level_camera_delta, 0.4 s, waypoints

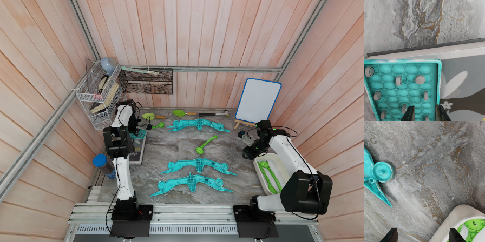R 375 742 394, -11 98 16, 82 0 57, 50. L -287 798 572, 3 100 -1, -11 -1 -99, 21. Camera 886, 1 76 65, 100 -1 0

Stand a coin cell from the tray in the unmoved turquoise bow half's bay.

R500500500500500500501 L498524498500500500501
